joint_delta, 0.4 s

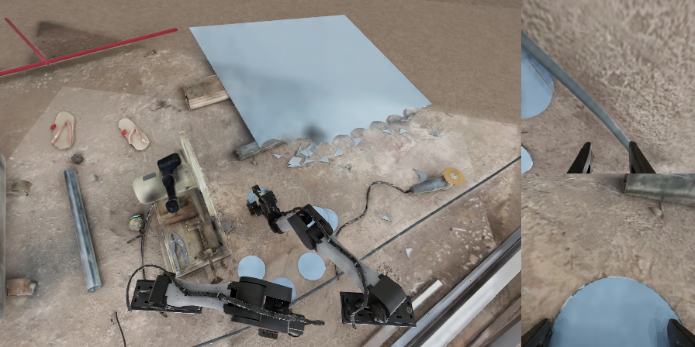R joints 41 197 129 37 10 -2, 492 73 19, 75 41 -51, 54 -83 13, 93. L joints -97 151 62 -3 0 0, -38 0 71, 0 2 -100, -99 12 0, 31. Camera -111 44 1224, 52 1 -85, 5 -100 2

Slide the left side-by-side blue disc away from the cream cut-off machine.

R484505490467506486500 L500500500500500500501
